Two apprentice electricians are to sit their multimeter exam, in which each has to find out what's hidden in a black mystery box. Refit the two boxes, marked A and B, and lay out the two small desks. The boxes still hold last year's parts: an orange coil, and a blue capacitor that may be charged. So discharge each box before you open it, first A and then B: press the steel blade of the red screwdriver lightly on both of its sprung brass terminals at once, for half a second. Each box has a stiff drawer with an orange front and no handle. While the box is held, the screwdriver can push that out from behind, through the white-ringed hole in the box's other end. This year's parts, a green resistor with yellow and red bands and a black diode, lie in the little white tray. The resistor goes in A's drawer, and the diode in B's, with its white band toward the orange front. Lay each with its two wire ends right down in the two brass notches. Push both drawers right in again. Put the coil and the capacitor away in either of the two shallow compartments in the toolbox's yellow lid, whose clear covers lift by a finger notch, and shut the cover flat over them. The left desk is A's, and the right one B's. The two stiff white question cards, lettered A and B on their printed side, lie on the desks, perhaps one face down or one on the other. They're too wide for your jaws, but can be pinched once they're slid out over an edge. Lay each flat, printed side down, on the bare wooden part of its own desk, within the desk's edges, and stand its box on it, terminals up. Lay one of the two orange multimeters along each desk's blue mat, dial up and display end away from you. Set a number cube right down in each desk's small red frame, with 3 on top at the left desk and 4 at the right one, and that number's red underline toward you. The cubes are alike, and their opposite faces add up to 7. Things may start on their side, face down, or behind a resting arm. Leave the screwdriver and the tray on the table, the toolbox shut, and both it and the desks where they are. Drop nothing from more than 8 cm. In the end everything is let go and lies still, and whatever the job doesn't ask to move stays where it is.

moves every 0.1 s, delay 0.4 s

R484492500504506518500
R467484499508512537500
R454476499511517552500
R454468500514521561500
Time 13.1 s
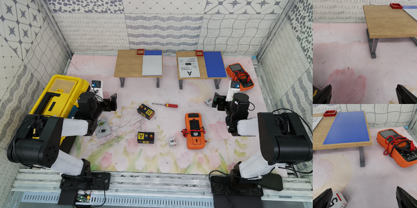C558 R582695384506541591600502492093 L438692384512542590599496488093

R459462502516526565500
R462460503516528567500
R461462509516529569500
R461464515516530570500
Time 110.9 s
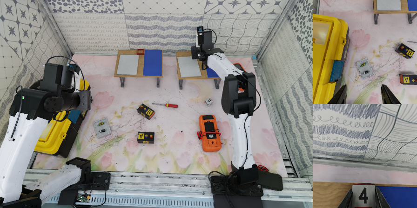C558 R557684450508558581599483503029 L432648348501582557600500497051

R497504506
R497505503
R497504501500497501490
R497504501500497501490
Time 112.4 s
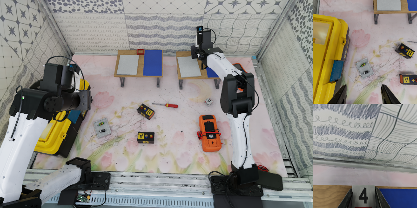C558 R557685451508559581598483503030 L432648348501582557600500497051

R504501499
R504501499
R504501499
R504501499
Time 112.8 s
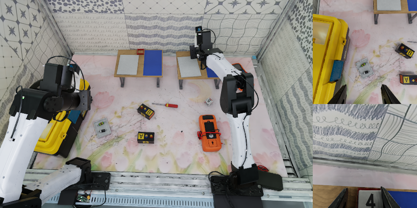C558 R555685451505558581599485505047 L432648348501582557600500497051

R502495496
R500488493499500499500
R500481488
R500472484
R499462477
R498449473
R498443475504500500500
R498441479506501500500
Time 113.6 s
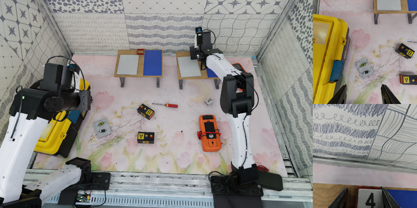C558 R555687449505561579599484506047 L432648348501582557600500497051

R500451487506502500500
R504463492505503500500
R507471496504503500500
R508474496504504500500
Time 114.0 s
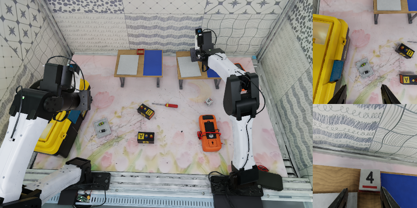C558 R553680442503562578598485509047 L432648348501582557600500497051

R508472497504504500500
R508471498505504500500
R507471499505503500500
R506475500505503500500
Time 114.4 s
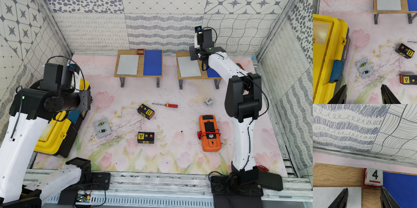C558 R552679441502562578598485509047 L432648348501582557600500497051

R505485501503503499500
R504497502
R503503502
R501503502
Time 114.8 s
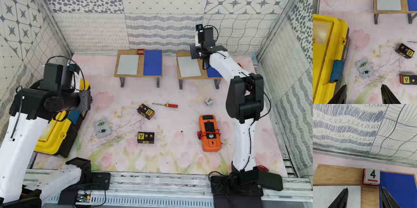C558 R553672440502560580599485508047 L432648348501582557600500497051

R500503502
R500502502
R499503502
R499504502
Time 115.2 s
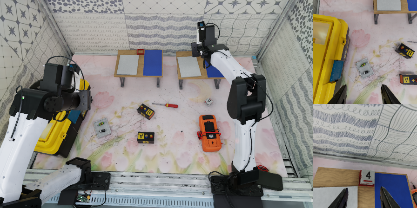C558 R554671440505559581599484506047 L432648348501582557600500497051

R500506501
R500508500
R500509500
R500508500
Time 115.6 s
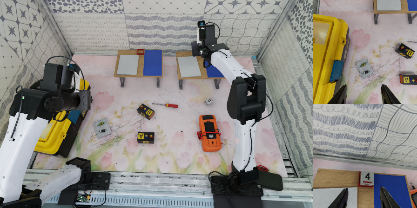C558 R554669441505558581599484505047 L432648348501582557600500497051

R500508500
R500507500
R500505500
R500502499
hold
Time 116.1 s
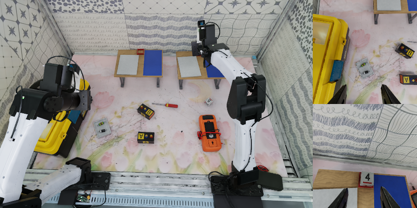C558 R554670441505558581599484505047 L432648348501582557600500497051

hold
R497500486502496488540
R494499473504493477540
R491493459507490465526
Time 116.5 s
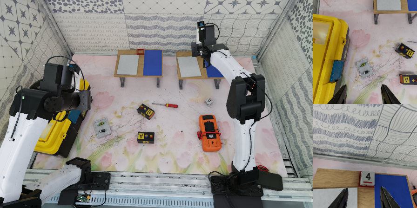C558 R554671441505559581599484506047 L432648348501582557600500497051

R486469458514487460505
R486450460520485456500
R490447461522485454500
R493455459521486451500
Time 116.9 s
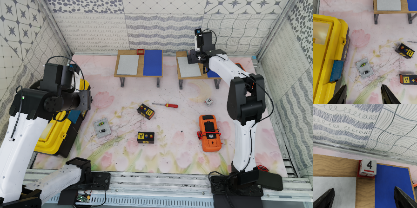C558 R553683432511564576594468513089 L432648348501582557600500497051

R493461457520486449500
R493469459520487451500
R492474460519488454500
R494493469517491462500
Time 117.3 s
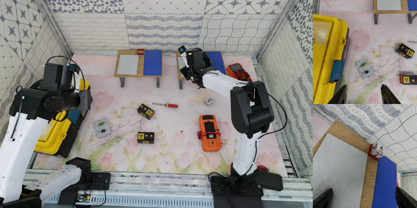C558 R548679416520549585566430525091 L432648348501582557600500497051

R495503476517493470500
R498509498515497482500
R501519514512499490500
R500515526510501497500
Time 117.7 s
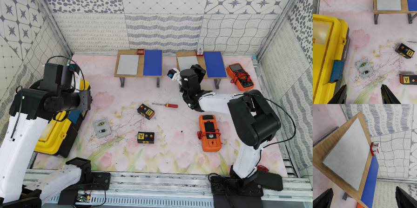C558 R544682401523532592520406528091 L432648348501582557600500497051

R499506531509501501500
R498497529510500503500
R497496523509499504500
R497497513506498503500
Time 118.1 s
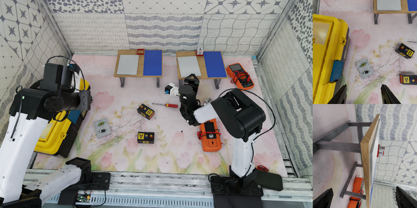C558 R544695401524524594501403524091 L432648348501582557600500497051

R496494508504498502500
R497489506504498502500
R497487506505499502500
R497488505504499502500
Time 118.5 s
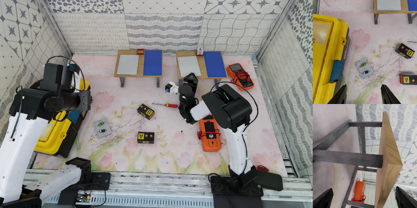C558 R544699408525520595502402520091 L432648348501582557600500497051

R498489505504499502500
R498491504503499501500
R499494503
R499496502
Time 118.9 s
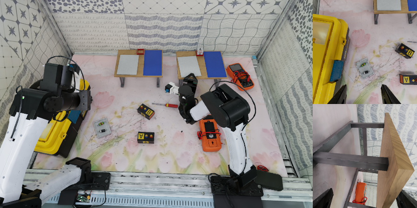C558 R544698408525519595503402519091 L432648348501582557600500497051

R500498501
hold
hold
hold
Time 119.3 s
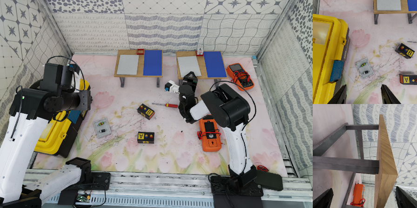C558 R543696409524516596503401516091 L432648348501582557600500497051

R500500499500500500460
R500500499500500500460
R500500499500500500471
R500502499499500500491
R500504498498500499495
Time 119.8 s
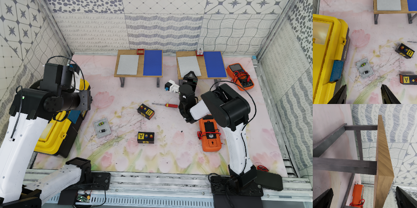C558 R543696409524516596504401515063 L432648348501582557600500497051

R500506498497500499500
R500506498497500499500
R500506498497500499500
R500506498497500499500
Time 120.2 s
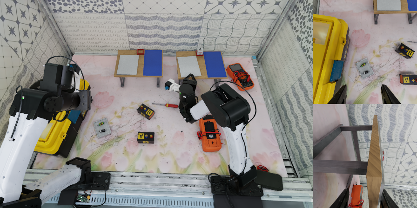C558 R543695410524514596505401513044 L432648348501582557600500497051

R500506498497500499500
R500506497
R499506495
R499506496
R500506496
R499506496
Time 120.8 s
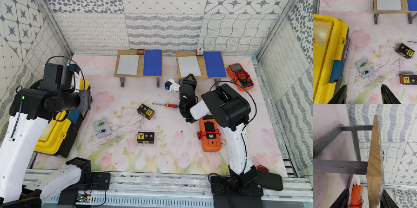C558 R543695410524515596504401514044 L432648348501582557600500497051

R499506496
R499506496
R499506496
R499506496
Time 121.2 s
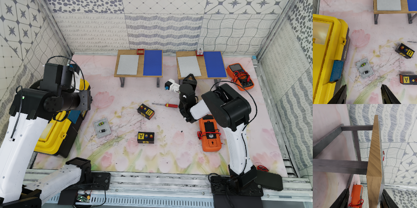C558 R543695410524515596505401514044 L432648348501582557600500497051

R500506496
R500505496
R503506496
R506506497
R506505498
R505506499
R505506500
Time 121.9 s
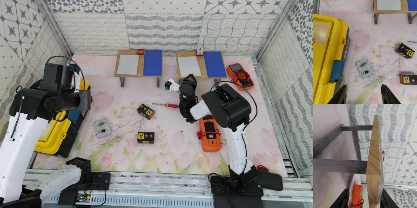C558 R543695409524515596505401514044 L432648348501582557600500497051

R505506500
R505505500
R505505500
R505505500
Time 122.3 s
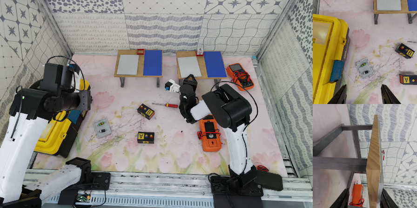C558 R544695409523515596505401514044 L432648348501582557600500497051

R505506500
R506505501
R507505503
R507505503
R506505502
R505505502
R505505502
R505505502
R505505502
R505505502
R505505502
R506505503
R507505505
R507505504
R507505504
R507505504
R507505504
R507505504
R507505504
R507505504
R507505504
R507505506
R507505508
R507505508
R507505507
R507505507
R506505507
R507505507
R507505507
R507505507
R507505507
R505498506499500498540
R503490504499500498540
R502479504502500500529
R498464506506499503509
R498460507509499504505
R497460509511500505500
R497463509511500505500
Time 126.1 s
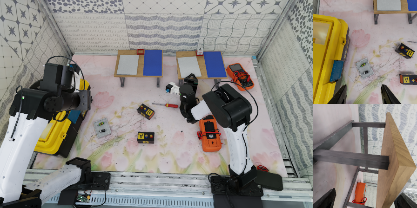C558 R545700408524523594501403523087 L432648348501582557600500497051

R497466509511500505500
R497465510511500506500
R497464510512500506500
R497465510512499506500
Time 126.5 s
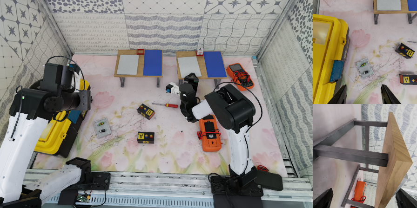C558 R545698407524525594499403526092 L432648348501582557600500497051

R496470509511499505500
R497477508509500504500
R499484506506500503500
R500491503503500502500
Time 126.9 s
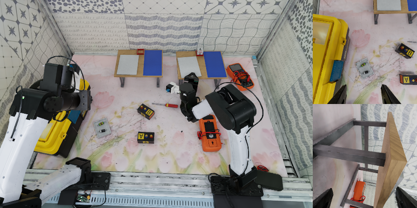C558 R545695408524522595501403522092 L432648348501582557600500497051

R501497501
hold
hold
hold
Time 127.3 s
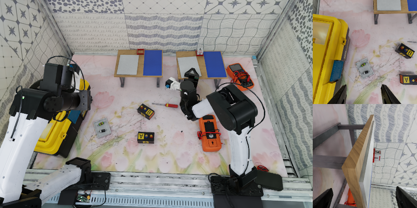C558 R544690409523517596503401516092 L432648348501582557600500497051

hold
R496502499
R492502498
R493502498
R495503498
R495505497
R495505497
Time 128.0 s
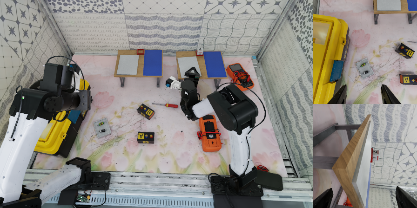C558 R544689410523516596504401515092 L432648348501582557600500497051

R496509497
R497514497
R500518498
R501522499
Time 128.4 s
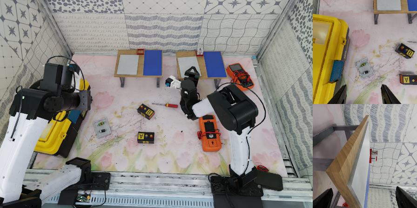C558 R543689410522516596504401515092 L432648348501582557600500497051

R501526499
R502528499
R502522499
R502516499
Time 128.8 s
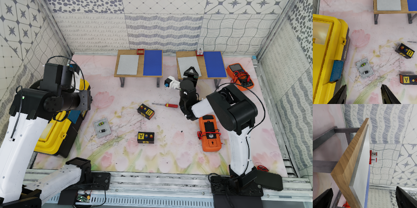C558 R543690410522515596504401515092 L432648348501582557600500497051

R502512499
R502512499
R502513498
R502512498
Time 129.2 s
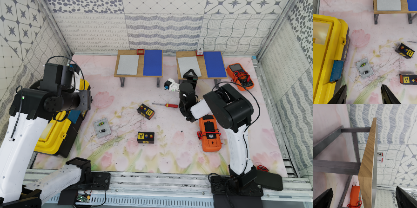C558 R543693410522516596504401516092 L432648348501582557600500497051

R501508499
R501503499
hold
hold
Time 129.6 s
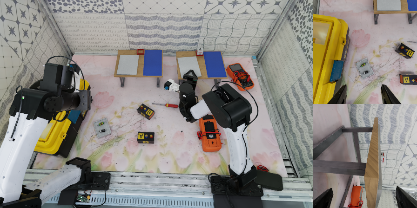C558 R543696410523517596504401516092 L432648348501582557600500497051

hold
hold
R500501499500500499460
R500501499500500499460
